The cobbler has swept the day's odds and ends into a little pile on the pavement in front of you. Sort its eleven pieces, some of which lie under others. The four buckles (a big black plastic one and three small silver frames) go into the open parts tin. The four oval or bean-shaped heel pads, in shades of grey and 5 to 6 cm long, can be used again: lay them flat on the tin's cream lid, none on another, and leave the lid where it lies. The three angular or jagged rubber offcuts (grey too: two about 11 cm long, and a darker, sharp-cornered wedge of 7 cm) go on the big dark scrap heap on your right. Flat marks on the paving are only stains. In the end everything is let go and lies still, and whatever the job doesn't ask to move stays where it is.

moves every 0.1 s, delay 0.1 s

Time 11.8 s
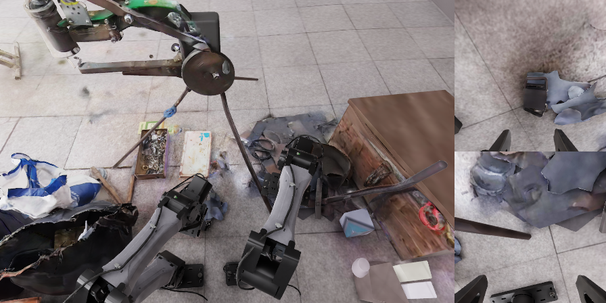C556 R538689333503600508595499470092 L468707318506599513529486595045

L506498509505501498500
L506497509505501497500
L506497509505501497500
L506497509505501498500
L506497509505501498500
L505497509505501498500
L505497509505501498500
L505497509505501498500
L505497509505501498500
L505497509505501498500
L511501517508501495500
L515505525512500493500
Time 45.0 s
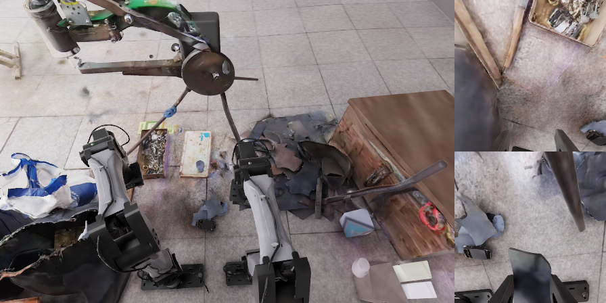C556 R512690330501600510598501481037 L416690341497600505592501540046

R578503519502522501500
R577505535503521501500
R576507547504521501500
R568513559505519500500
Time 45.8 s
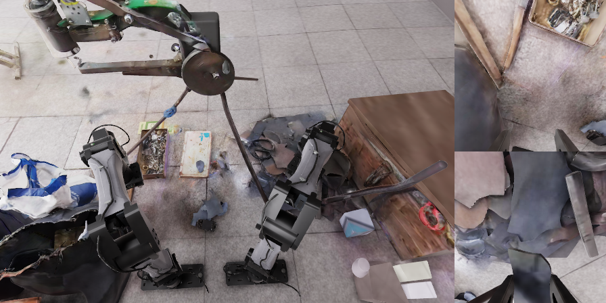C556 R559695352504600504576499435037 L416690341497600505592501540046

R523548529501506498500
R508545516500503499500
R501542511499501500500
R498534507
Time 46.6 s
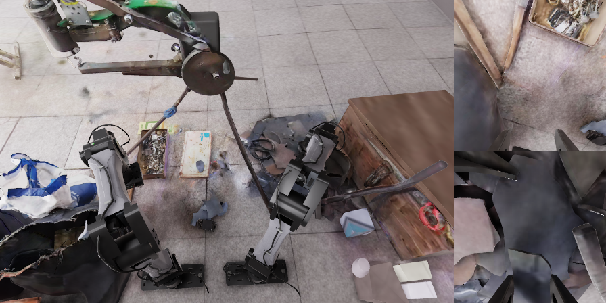C556 R566709360505600503571498430037 L416690341497600505592501540046

R496517502499500501511
R496517502499500501506
R496517502
R496517501
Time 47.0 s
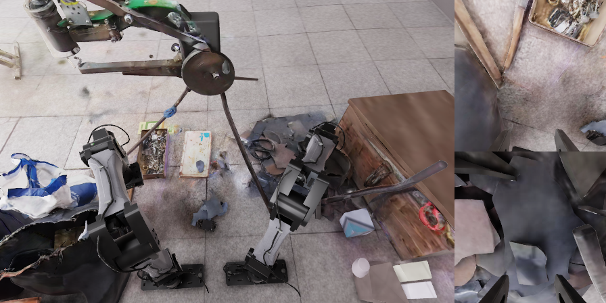C556 R566709360506600503571498430048 L416690341497600505592501540046

R496516501
R494498496497500502500
R492480492497499502500
R492459488498501502500
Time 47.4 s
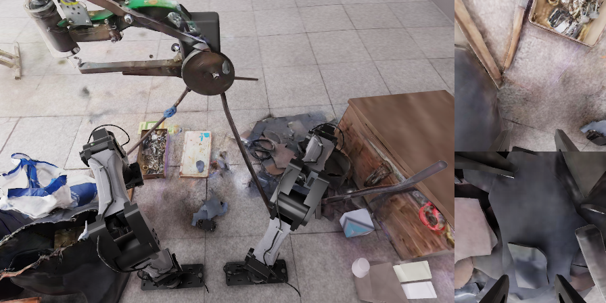C556 R565711360505600502571498430048 L416690341497600505592501540046

R492442483499503501500
R476445465501507500500
R459455448502511499500
R443473432501516500500
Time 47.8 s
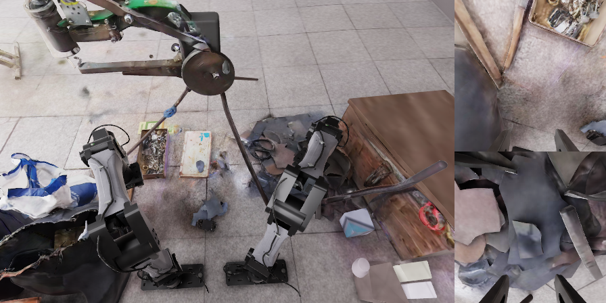C556 R563698356506600504569499427048 L416690341497600505592501540046

R438486428500519500500
R432495439501522500500
R429498449502526499500
R426499466504527498500
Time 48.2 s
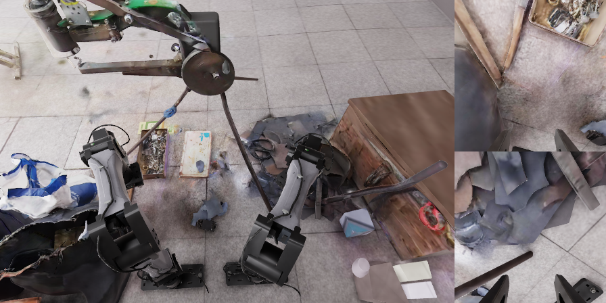C556 R544691334509599506556500417048 L416690341497600505592501540046

R425501476505528498500
R422502492505526499507
R421502502504524499507
R418504516505520501517
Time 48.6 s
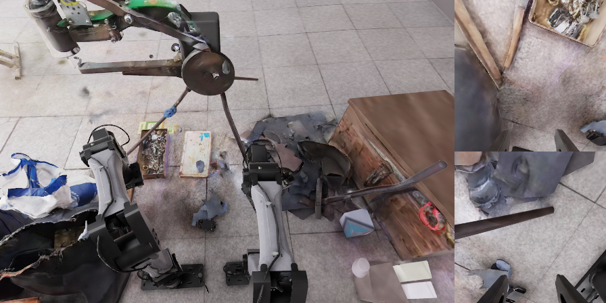C556 R516690329511599512546506411052 L416690341497600505592501540046

R416504528507517502513
R423509532508514503516
R428516533509510503510
R454528520505506501506
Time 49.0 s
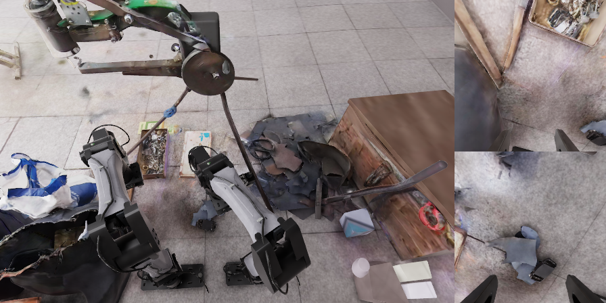C556 R488694333512599512540506409074 L416690341497600505592501540046

R474536510502503499500
R492530503501502498500
R500525497499501497500
R499515497
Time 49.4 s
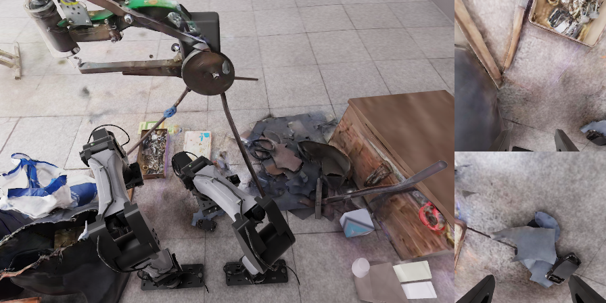C556 R480703336513599512538506408077 L416690341497600505592501540046

R499509499
R500507499
R501507498
R501507497
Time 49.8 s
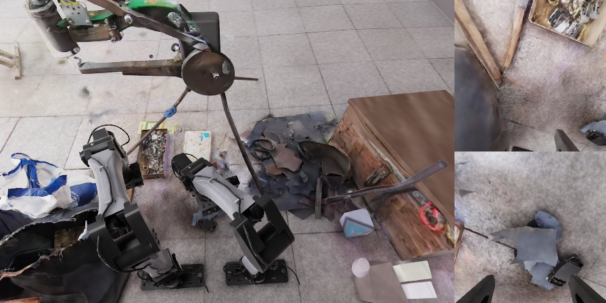C556 R479704336512599512537507407077 L416690341497600505592501540046

R501507497
R501506498
R501505498
R502505498
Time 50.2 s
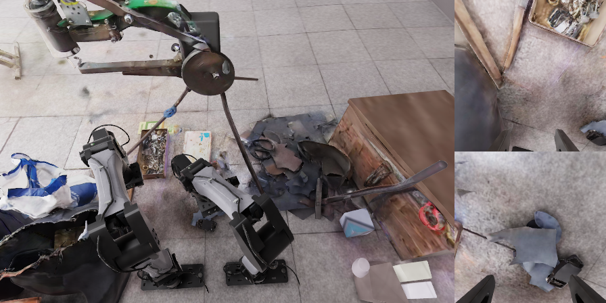C556 R479705336513598512537506407077 L416690341497600505592501540046

R502505498
R501504498
R501504498
R501504498
R501504498
R501504498
R501504498
R501504498
R501503499
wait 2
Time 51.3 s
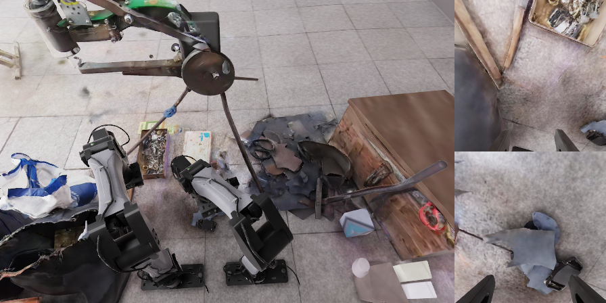C556 R479706335514598512538506408077 L416690341497600505592501540046

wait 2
R495506502500498503500
R489511504500496507500
R489520504500496508500
R489524504500496508500
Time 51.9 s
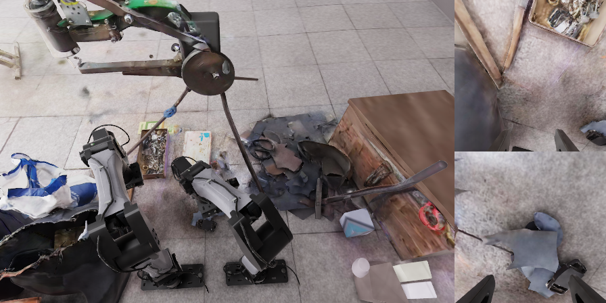C556 R479708336513598513538507408077 L416690341497600505592501540046

R491525502500497507500
R493523502500497506500
R494520502499498505500
R494517502499498504500
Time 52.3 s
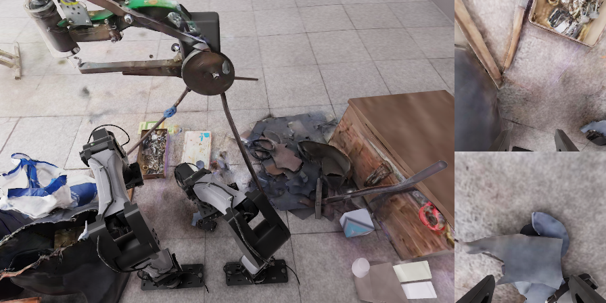C556 R478717335511599512540507409077 L416690341497600505592501540046

R496512501498498503500
R497508499498498503500
R499504500499500502500
R501502500500501500500
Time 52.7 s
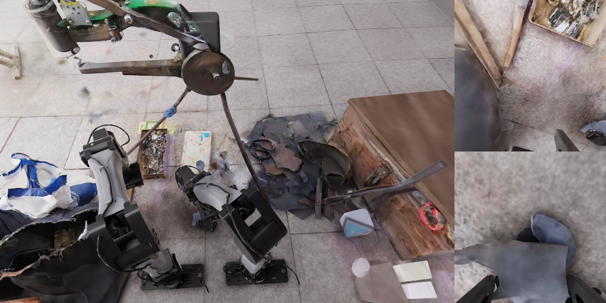C556 R478721335511599512540507409077 L416690341497600505592501540046

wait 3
R502500501
R501500501500500500495
R501500500499500500495
R501500500499500500490
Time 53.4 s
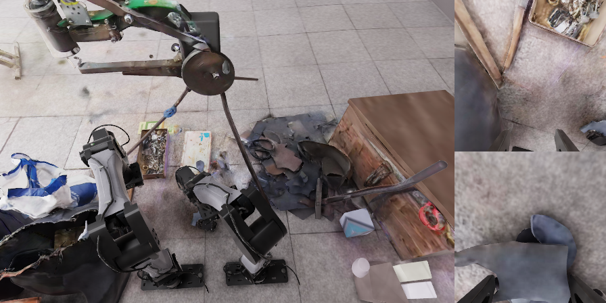C556 R478721335511599513540507409075 L416690341497600505592501540046

R501500500499500500490
R501500499499500500490
R501500498499500500490
R501500498499500500495
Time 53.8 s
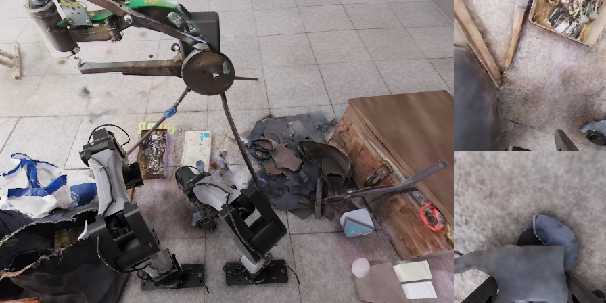C556 R478721335511599513540508409070 L416690341497600505592501540046

R501500498499500500495
R502490497498500500495
R503481496498500500505
R505472494497500499500
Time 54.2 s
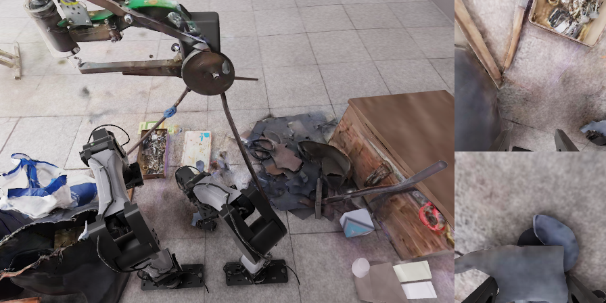C556 R478721335511599513540508409070 L416690341497600505592501540046

R507464491496500498500
R507452491497500499500
R507445491
R506440492
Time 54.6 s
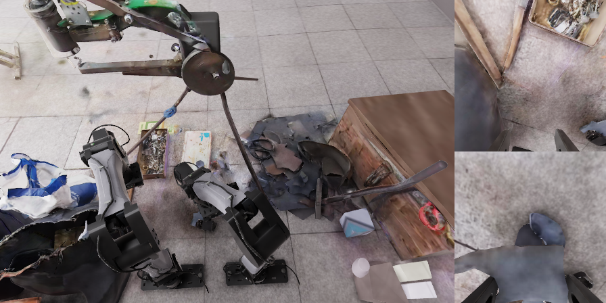C556 R479713335512599511540505408070 L416690341497600505592501540046

R505438493499500500500
R503448496500500501500
R501459498501500502500
R502481496
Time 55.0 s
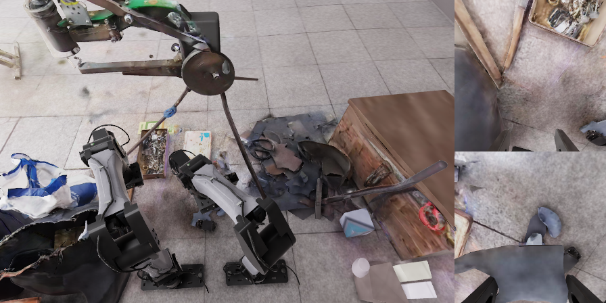C556 R478698336511599513540508409070 L416690341497600505592501540046

R502496496498500500500
R502498496
R502497496
R502497496
R502497496
R502497496
R502497496
R502497496
R501497497
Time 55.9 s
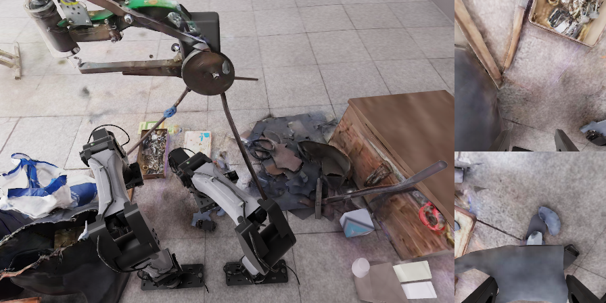C556 R478697336511599513540507409070 L416690341497600505592501540046

R500497498
R500497499
R499497500
R499497500
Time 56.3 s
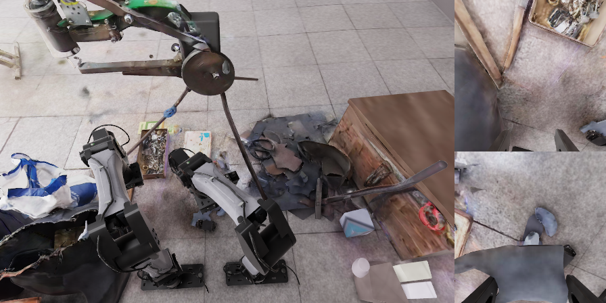C556 R479697335512599512540506409070 L416690341497600505592501540046

R499497500
R499497500
R498497500
R498497500
R498497500
R498497500
R508493494499497501500 L500496499
R518489487498494500500 L501492497499500499500
R537487481497492499500 L501492498
R553490476496491497500 L500492498
R568494474495490496500 L501494498
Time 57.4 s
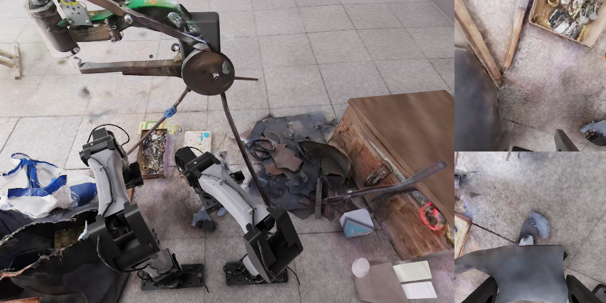C556 R485693333511599511541506409070 L416689342497600506592501540046

R573496475495488495500 L501495497
R576497483497487496500 L501495498
R575498491498486496500 L501495497
R578498512502488495500 L501495497
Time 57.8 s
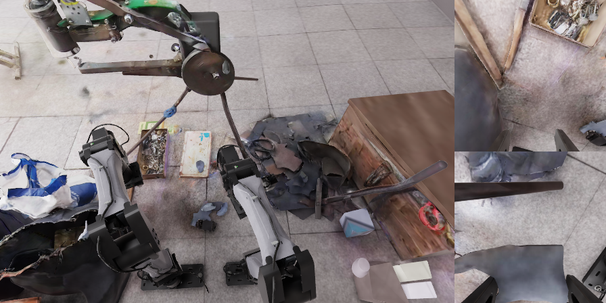C556 R510690328514599510540504409070 L416689342497600506592501540046

R580496530505489493500 L501495497
R576499548506492494500 L501495498
R573499565508494493500 L501495498
R560502580508497492500 L501495498
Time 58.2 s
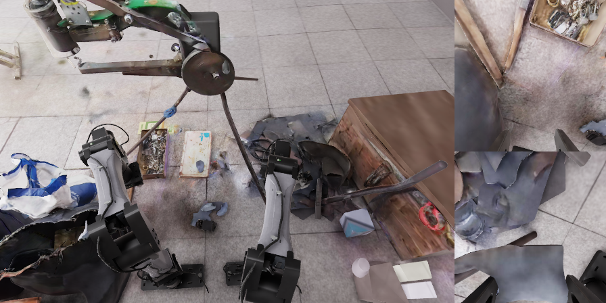C556 R536691332517598505537498407070 L416689341497600506592501540046

R550504586508500491500 L501497498
R540506591507500492500 L501497498
R536507592506500492500 L501497499
R532510590507500492500 L501497499
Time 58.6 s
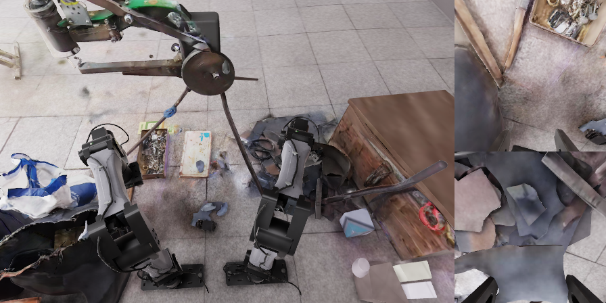C556 R550694355518598504536497407070 L416689341497600506591501540046

R528514587508500492500 L501497499499501500500
R519527563506500493500 L505497500502507501500
R513539544505500494500 L508498501504512502500
R507539526503500495500 L521500500505524502500
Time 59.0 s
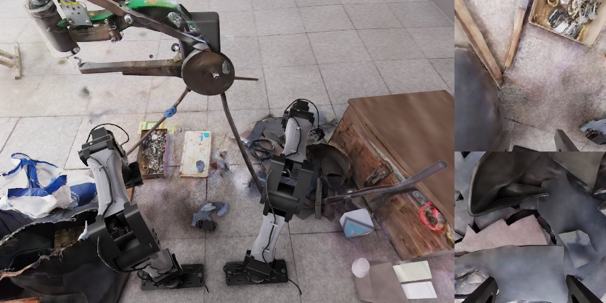C556 R556701377521598506537498407070 L416689341497600505592501539046

R505535520503500496500 L532501498505533502500
R503527515502500496500 L544501499507543502500
R502521512502500496500 L549501499508548501500
R502515511502500496500 L552502498507551501500
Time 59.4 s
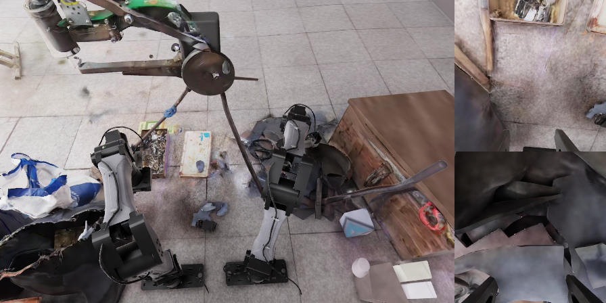C556 R557709379520598505537497407070 L425690339498600507600501508046

R502512510502500496500 L553502498507551500500
R502511510502500496514 L554503498507551499500
R502511509502500496511 L553504497507551498500
R500496503500499497506 L553504496507551497500
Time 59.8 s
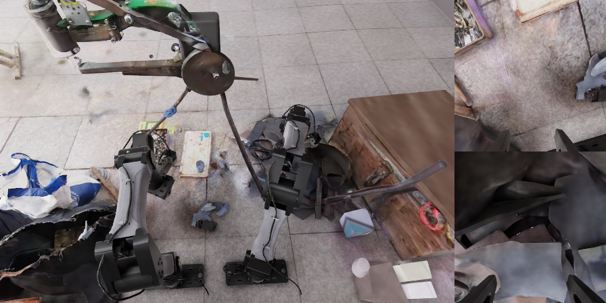C556 R557710379521598506537498407078 L442692338503599510591502458046

R498481497499499497500 L554503496507551497500
R498461493499494497500 L555506497506551496500
R499443490500489497500 L556509499505550495500
R487442472501475501500 L555517500505545495500
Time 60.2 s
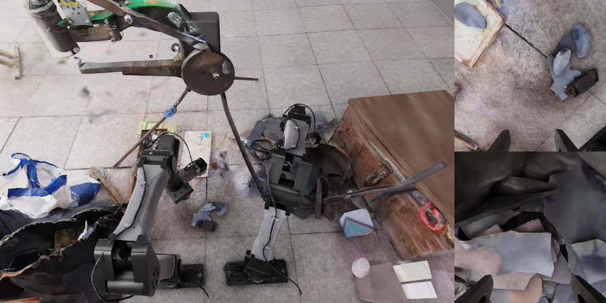C556 R556707378520598503538495408081 L458693338511599510558502418046

R473450453501462505500 L555525501504540495500
R462468432498454508500 L541532499503525496500
R462483421495451508500 L528533500502513497500
R465492421494452507500 L515526499501505498500
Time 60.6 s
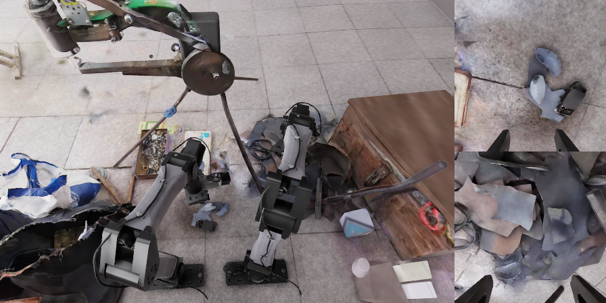C556 R549691362514599509565497424081 L472701337516599506524502403046

R466493424494453507500 L511519499500502498500
R471492437496461505500 L508510499
R476493447497467504500 L506506498
R484497466499478502500 L505504498
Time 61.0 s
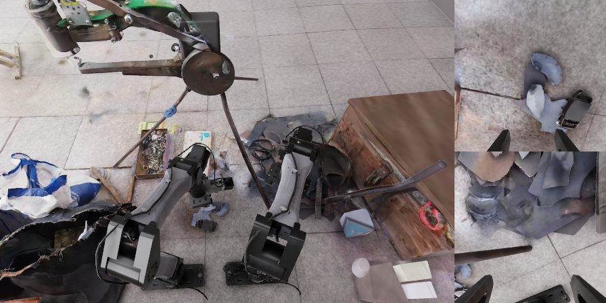C556 R540688338506600506589497455081 L474706337516598506522502402046

R490500479500486502500 L505503497
R496504496501492501500 L505503497
R501507507502495501500 L505503496
R502507509503496500500 L505503496
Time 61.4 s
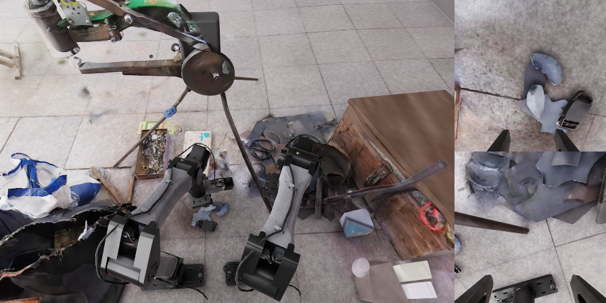C556 R538687331505600505594497467081 L474706337516598506522502402046

R502506508503497500500 L504503496
R501506508503498500500 L504503497
R502506509503498500500 L504503497
R502505509503498500500 L504503497
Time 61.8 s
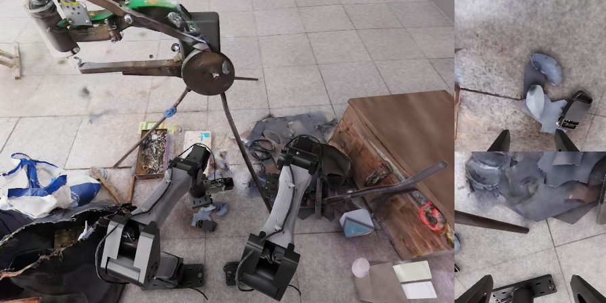C556 R538687330505600505595497468081 L474706337516598506522502402046

R502506509503498500500 L504503497
R502506509503498500500 L504503497
R502505509503498500500 L504502497
R502506509503498500500 L504500498
R502506509503498500500 L503499499
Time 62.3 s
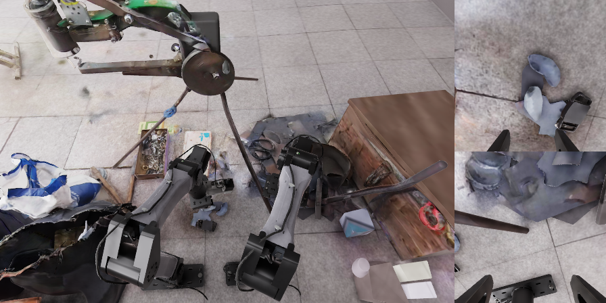C556 R538687330505600505595497468081 L475707336517598505522501402046

R502505509503498500500 L502499500
R502506509503498500500 L502499500
R502506509503498500500
R502506509503498500500
R502505509503498500500
R502505509503498500500
R501505508503498500500
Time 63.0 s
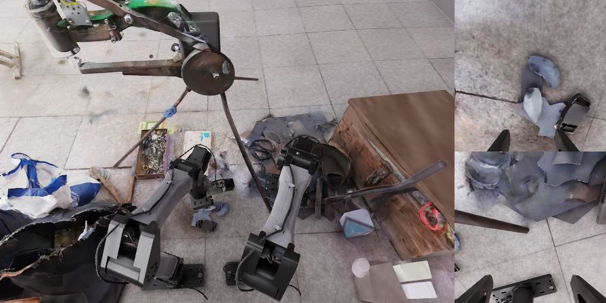C556 R538687330505600505595497468081 L475707336517598505522501402046

R502504508503499500500
R501504508503499500500
R502503508503499500500
R502503508503499500500
R502503508503499500500
R502503508503499500500
R502503508503499500500
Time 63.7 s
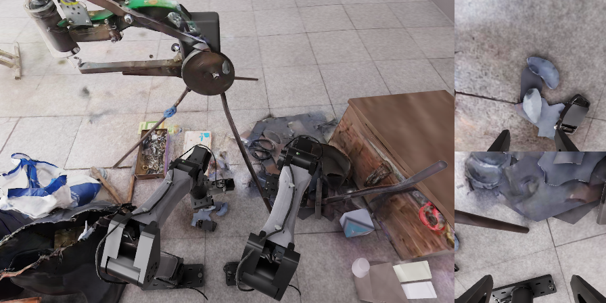C556 R538687330505600505595497468081 L475707336518598505522501402046

R501503507
R501503505
R501501503
R500501502
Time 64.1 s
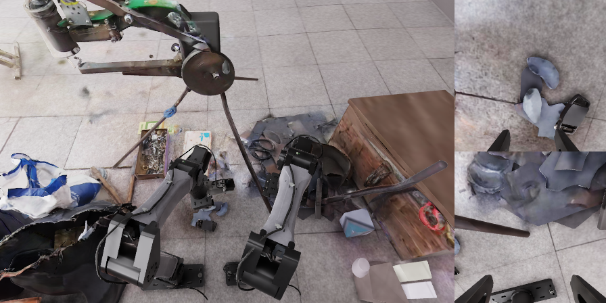C556 R538688332504600507595498469081 L475707336518598505522501402046

hold
hold
L497501508508498503495
L495502517516494506495
L495511516517494508500
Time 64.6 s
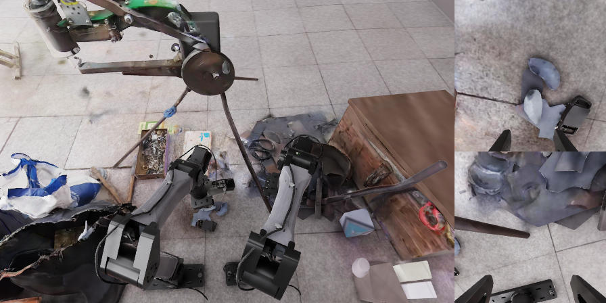C556 R538688332505600507595498469081 L476708336518598508522504403043

L495519515516494508500
L495527510510495507500
L495530507505497506500
L496524507503498504500
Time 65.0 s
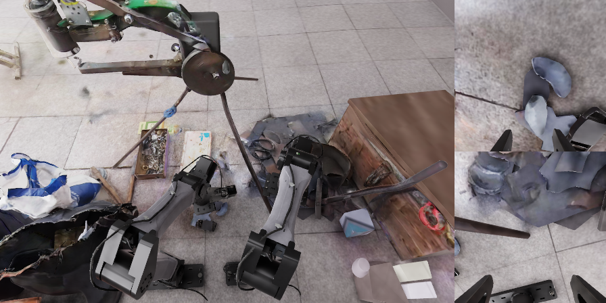C556 R538688332505600507595498469081 L475714336512598517524514404042

L496522507502498504500
L495518504501499504500
L494514503500499504500
L497509501499499503500
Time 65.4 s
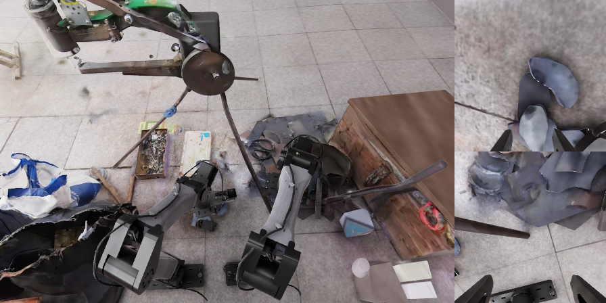C556 R538688332505600507595498469081 L475720336511598518524515404042

L499507500498500501500
L499506500
L498506500
L498506500
L498505500
L498505500
L498505500
L498505500
L498505500
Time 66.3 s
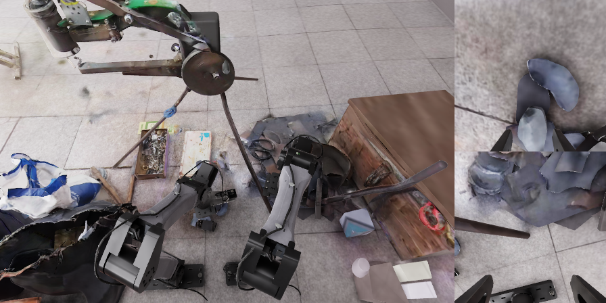C556 R538688332504600507595498469081 L475721336511598517524514404042

L498505500
L498503501
L499502501
hold
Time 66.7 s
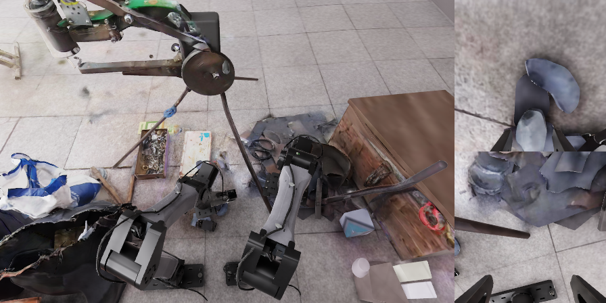C556 R538688332504600507595498469081 L475722336510598516524513404042

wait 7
L499501500
L499502500
L499502500500500501495
L499502499500500501495
L499502499500500501490
L498502499500499501490
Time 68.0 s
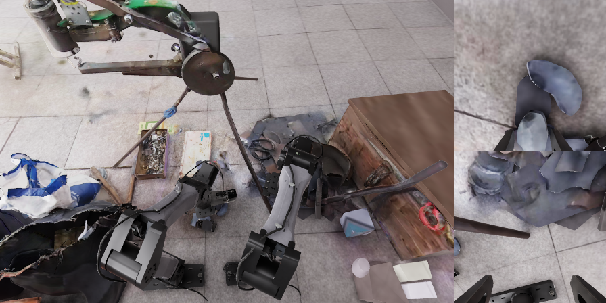C556 R538688332504600507595498469081 L475722336510598516524513404036

L497502499500499501490
L497502499500500501490
L498502498500500501495
L498502498500500501495
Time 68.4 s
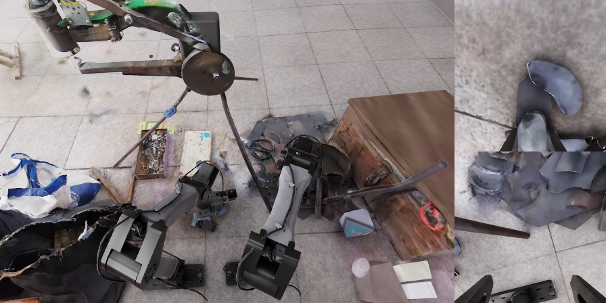C556 R538688332504600507595498469081 L476722336511598516524513404029

L498502498500499501495
L497502499500499501505
L497502499
L497502499
L498502498
L498502498
L498502498
L497502499
L497502498
L497502498
L498502499
L497502499
L497502498
L497493497
L496483496499500502500
L495475493497500502500
L494466491497500503500
L495453494
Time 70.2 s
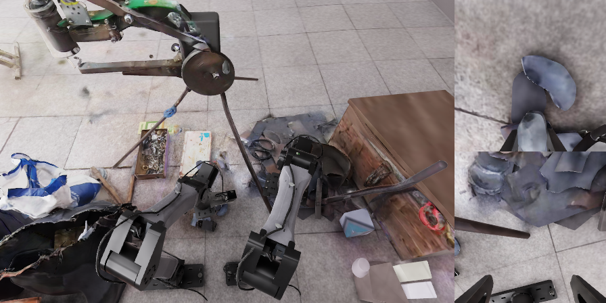C556 R538688332504600507595498469081 L475721335510599514524512404029

L495445493499500502500
L495440494499500501500
L495438495500500501500
L497447497501500500500
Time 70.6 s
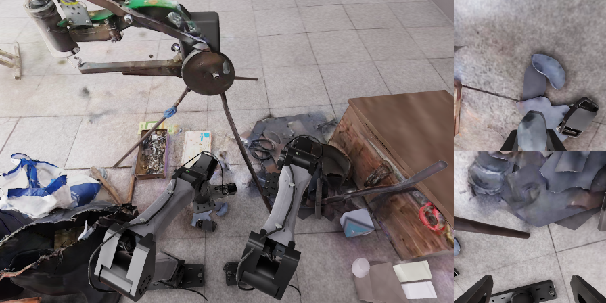C556 R538688332504600507595498469081 L475706336510598515524513404029

L499457500503500499500
L499479499501500500500
L498495499499500501500
L498497498
